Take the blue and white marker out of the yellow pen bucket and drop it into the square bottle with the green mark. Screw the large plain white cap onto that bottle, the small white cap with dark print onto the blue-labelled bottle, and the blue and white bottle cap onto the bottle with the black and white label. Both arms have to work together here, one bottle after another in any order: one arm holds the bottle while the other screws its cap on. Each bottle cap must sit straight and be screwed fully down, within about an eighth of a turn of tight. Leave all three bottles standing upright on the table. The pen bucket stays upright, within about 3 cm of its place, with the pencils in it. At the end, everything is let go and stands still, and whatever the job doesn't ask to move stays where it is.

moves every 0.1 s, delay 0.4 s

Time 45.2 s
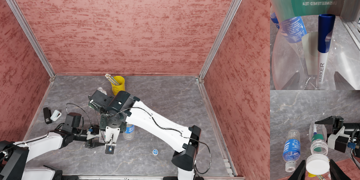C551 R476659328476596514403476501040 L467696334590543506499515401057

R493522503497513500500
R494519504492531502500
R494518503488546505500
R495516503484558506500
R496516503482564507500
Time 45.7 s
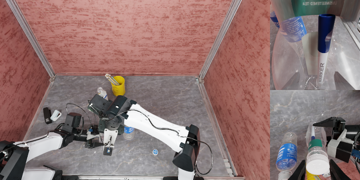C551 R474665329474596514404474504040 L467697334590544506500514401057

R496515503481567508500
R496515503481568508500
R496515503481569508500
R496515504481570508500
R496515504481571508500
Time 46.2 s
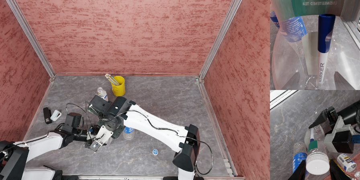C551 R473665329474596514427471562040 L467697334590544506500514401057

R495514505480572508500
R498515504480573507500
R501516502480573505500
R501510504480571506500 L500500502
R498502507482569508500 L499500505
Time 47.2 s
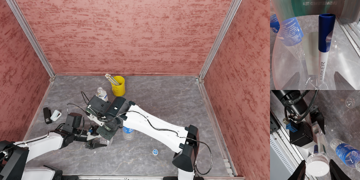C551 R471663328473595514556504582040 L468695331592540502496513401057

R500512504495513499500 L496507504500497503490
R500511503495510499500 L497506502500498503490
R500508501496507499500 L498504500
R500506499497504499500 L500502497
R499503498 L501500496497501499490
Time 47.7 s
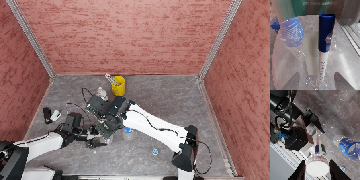C551 R472663329474595515569507572040 L468695333591541505498516401057

R499502498 L501499495497501498490
R499501499 L501499496497501498490
L501498496497501498490
L502498497498501498490
L502498497498501498490
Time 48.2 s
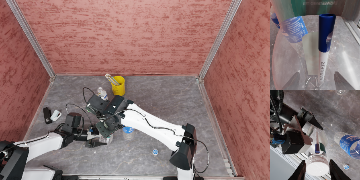C551 R472665330476596514575509566040 L467697334590543507500517401057

L502498497
L502498497
L501497498
L501498498
L501498498
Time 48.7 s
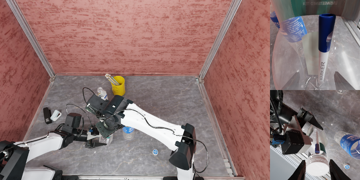C551 R472665330476596513575510566040 L467697334590543507500516401057

R501503501495522503500 L501498498
R502506502489546507500 L501498498
R504506502483568510500 L501498499
R506505502479582511500 L501497502
R507502501477591513500 L501495506504500500490
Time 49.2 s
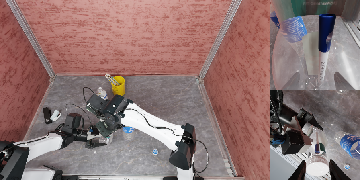C551 R472665330476596513575510565040 L467697333590543506500515401057

R509499498475598514500 L502494507505500500490
R509497497477593514500 L502494507505500500490
R509494496478590514500 L501494507505500500490
R511494496482572510525 L501495507505500500490
R512494495487552506525 L501496506504500500490
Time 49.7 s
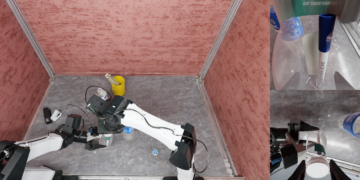C551 R472666331476596514597524499041 L467698331590543503499510401057

R514491495492531502516
R514484495497515500500 L497510493496500503490
R520474502500507501500 L496513491495500503490
R525465509502503502500 L496513491494500503490
R533467520504498502500 L496513491495500503490
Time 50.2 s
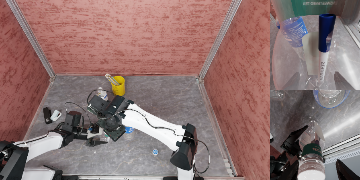C551 R474666329477597511569524432064 L468693336592539507499519402057

R536469528507493503500 L497511493496500503490
R547486524509480499500 L493503496497501495490
R556500518510469495500 L489495499498503487490
R555519501510457490500 L476499504494499481490
R546528492510449490500 L469502505492496477490
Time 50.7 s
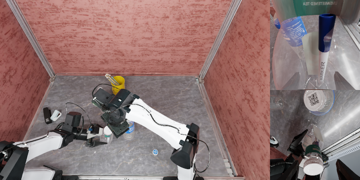C551 R481661334478597510565522427064 L467695333591541505499515401057

R539534489511444491500 L475503502494497480490
R536537492510443493500 L486501498499500484490
R540539497510442495495 L498498497504504489490
R544540501510442495495 L502501497504504492490
R541539502511441497492 L502503497502503494490
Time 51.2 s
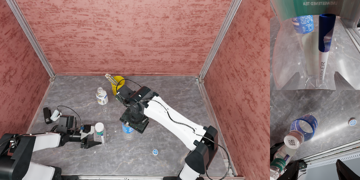C551 R503671333488599503592513463064 L456701336595529512512500401057

R536537503513440499492 L502504496501503495490
R530542501511447499492 L502500497501502496490
R528548498509455499495 L501497498501502496490
R521545497506469498500 L501496498501502497490
R515538499504480498500 L501496498500502497490
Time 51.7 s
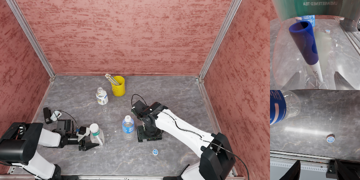C551 R521691327496600496596505527055 L456704335597522510510499401057

R504518507506489501500 L501496498500502497490
R499507510507493501500 L501496499499502497490
R499501511507496501500 L501497499500502497490
R500500508506497501500 L501497500
R502500507505498500500 L500498501
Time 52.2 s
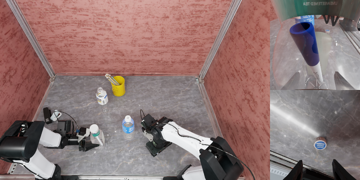C551 R531708321501600493580504559050 L456704335597521510510500400057

R502500506504498500500 L500498502
R502499505504499500500 L500499502
R501499503503499500500
R501499502
hold
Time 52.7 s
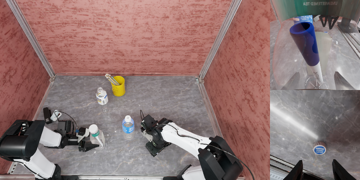C551 R530709323500600496579503562050 L456703335598519508508500400057

hold
hold
hold
R499501501500501501500 L500500499499500500535
R498503502501501501500 L500501499499500500535
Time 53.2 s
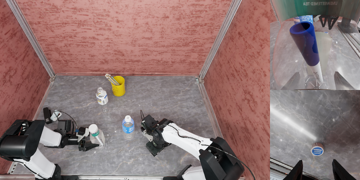C551 R531709324500600499578501563050 L456703335598519508508500400057

R498506503 L499502496497500501530
R498508503 L499504493495500501500
R498510502 L489506489494495502500
R499512502 L480507487493491502500
R500514501 L466505490498483502500
R500515501 L460503492502478503500
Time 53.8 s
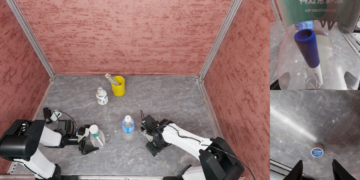C551 R530710324499600500578501562050 L456703334598519507508499400091

R500515501 L455500509507476503500
R500515501 L454497525511477503500
R500514500 L464495540511485502500
R500513500 L473493549510492500500
R500511499 L484490555507498498500
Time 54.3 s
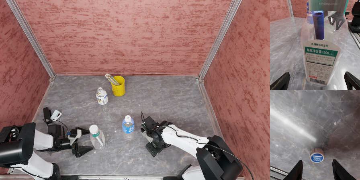C551 R531714324499600501578501562050 L442704335592520532533500406091

R500510499498500499500 L491488557505500497500
R500508499 L502485559503503496500
R500507499 L510484561501504495500
R500505499 L510484561500502493500
R500505498 L507486559499499492500
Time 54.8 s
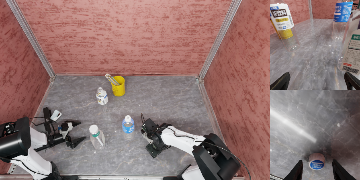C551 R531717324499600501578501562050 L430703353587517547546508412091

R501505498 L509493554495497492500
R501504498 L514498551493497492500
R501503498 L520497540496498495500
R500501499 L523497530498499497500
R500501499 L515495518
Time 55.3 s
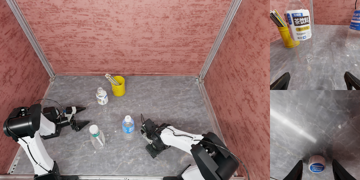C551 R531718324499600500578501562050 L433701375591509541541503409091

L507496513500496500500
L501499509499495500500
L500501508499495500500
L499500508499495500500
L499500508500495501500
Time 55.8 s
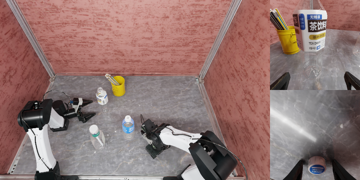C551 R531719324500600499578501562050 L441700384593506536536499407091

L499501507500496501500
L499501505500497501500
L500500502
hold
hold
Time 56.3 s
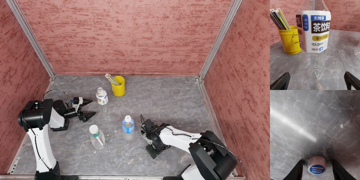C551 R531719324500600499578501562050 L440700386592506539539498408091

L502499499
L502499499
L501498499
L500498499
L500498499
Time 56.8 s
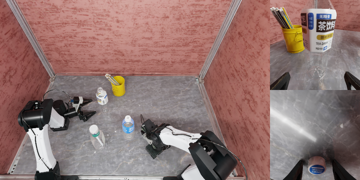C551 R531719324500600499578501562050 L440701387591507541541497409091

L500498499
L500498499
R500500500500500500495 L503499502
R500500500500500500495 L507499506499500500500
R500500500500500500492 L517499511500501500500
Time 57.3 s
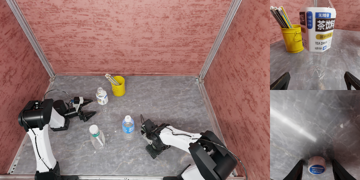C551 R531719324500600499578501562050 L440701387591507541541498409091

R500500500500500500492 L525499516500502500500
R500500500500500500492 L531500518500503500500
R500500500500500500492 L533504517498503500500
R506486492494497498492 L527509513495502499500
R512472485489495496492 L521511510494501499500
R509452499488492500492 L510512507494499499460
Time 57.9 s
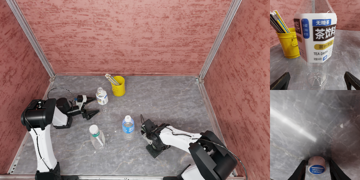C551 R531719324500600499578501562038 L448698390593506537537503407091

R502437517491490505492 L503511505495498500460
R498433532495484509495 L499511504495498500460
R497436533496478510495 L499511503495498500460
R494444529497469508506 L500510503494498500460
R489448528500462507500 L500509502494498501460
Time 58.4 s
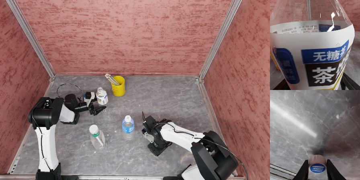C551 R533709326500600492576505564030 L456698393594506533533504406060

R480449526505454505500 L506503499497498503490
R473449525509449504500 L512497494500499506490
R466452521511445502500 L521493487504500509490
R462455517513443500500 L526491479508502510490
R460458512514443497500 L527490475512503511490
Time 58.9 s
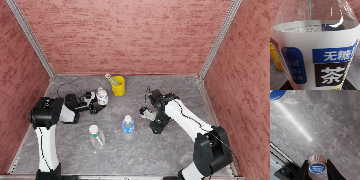C551 R529686345491600497551508586030 L457698393594506533533503406060

R461460510516443496500 L525490475515503512490
R460462509517444494500 L523492474516503512490
R460464509518444493500 L523493473517504512490
R459466509519445492500 L519494475515504510490
R458468508520445492500 L515495478514504509490
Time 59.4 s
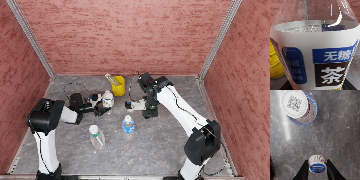C551 R513669356486599509486488598030 L467696386594515531530512405060

R457472507521450492500 L510494484512503507490
R456476507521453493500 L506494487510502505490
R467489503516464493500 L503493492507502503490
R478500501511474493500 L501493495505501501490
R490503500506485495500 L500492498504501500490
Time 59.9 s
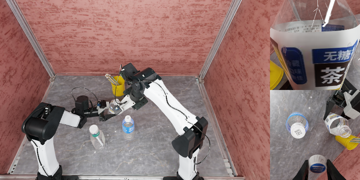C551 R495655361479595524428469562030 L475696376593523528521529407060

R493502501504492497500 L500492498504501499490
R495501501502496498500 L500491498504501499490
R495501500501497499500 L500491498504501499490
R495500500 L500491498504501499490
R496498499 L500493498503501499490
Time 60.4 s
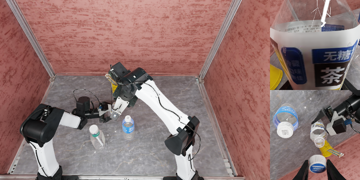C551 R487654361477593528411468532030 L476696375593525528519532407060

R496496499 L501495499
R497496499 L501498499
R498497500
hold
hold
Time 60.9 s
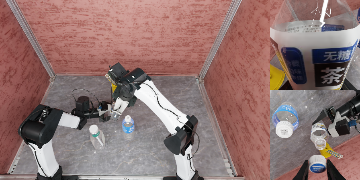C551 R487655361477593528410469530030 L476694375593524529519535408060

hold
R495509506502501501500
R490518513503501502500
R490523514
R492519512502501502500
R493513510503501503500
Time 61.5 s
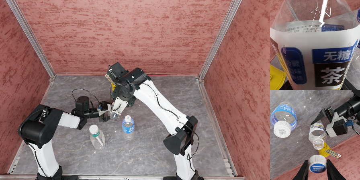C551 R486654362476593529410468529030 L476694375593524529519535408060

R494513509502501502500
R495515508
R495514508
R496518507499506502500
R496519508497512503500
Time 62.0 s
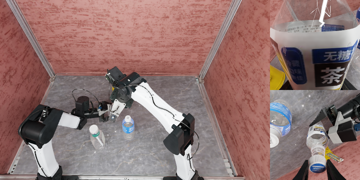C551 R483663365477593529410469529030 L476694375593523528519535408060

R495516507492529509500 L501495501
R494517507488545515500 L501494502503501499490
R494516507485556519500 L501495501503501499490
R494516507483562521500 L502494501503501499490
R495516507482565522500 L502494501503501499490
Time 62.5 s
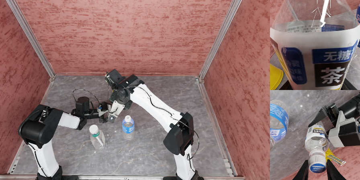C551 R482666366477593529413467536030 L476695374592525528519533408060

R495516507482567522500 L502495501503501499490
R495515507482568523500 L502495501503501499490
R495515507482568523500 L502495501503501499490
R494515507482569523500 L502495500
R495515507481569523500 L502495500
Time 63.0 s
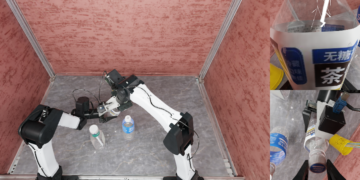C551 R482666366477593529465464586030 L475695374592525529520533408060

R497516505481569522500 L502497499
R500517503480569520500 L501498499
R500509503482563520500 L501499499
R499501503485558519500 L501499499
R499501504490541513500
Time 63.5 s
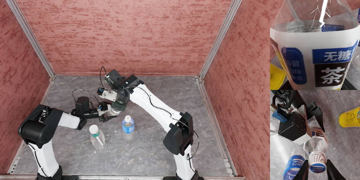C551 R481666366476593529545485588030 L476694375592524530520535409060

R499501505494526508500
R500504505497515504500 L500503499
R499506506498509502500 L499504498497499501490
R499506506499506501500 L499505498497499501490
R499506506500504501500 L499504498497499501490
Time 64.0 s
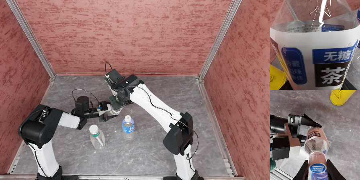C551 R481665366475593528587508549030 L476693375593523529519537409060

R499506506500503501500 L499504499
R499505506 L499503499
R499505505 L499503499
R498504504
R497503503
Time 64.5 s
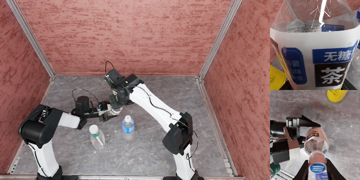C551 R481665366476593528590511542030 L476693375593523528519536409060

R497501503
R498501502
R498500502 L500498501
R498500502 L501498501
R498499502 L501496501
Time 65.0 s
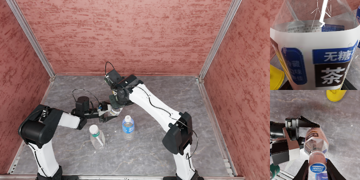C551 R481666366476593528590511542030 L476694375593524528519534408060

R498499502 L501496501
R498499502 L501496501
R498499501 L501496501
R498499501 L501496501
R498499501 L501496501
R498499501 L501497501
R499499501 L501497501
R498499501 L501497501
L501497500
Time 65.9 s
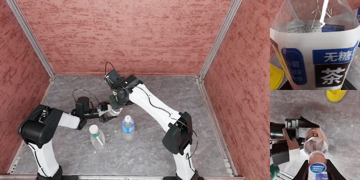C551 R480667367476593528590511542030 L476695375592525529520534408060

L501497500
L501497500
L501497500
R498501501495522508500 L501497500
R498504502489545515500 L501497500
R498504501483565522500 L501497500
R500503501480576525500 L501497499
R502501499478582526500 L502497498
R503499497477585527500 L502496498501502499490
R504497497478580525500 L502497498501502499490
R504494497480574524500 L502497498
R505494495484557517526 L501497499
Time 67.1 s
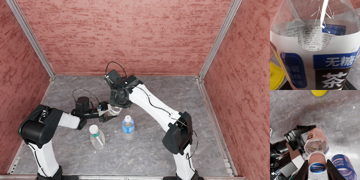C551 R480667367475592529592532479030 L475695375592525530521534408060

R506494493488539511526 L501497500
R508489489492520505516 L498504501
R511480485494510502500 L494517502493497503490
R518470489497505502500 L493519502492497503490
R526461492499503502500 L493520502492496503490
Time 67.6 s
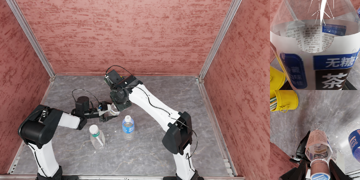C551 R481668368476592530545538419054 L478690374594520527518540410060

R534464497500501502500 L493520503492496503490
R539466498 L495519502492496503490
R555464504503502501500 L490511509489496498490
R569460508505505502500 L486500516487496492490
R579458505506508502500 L473493532484494486490
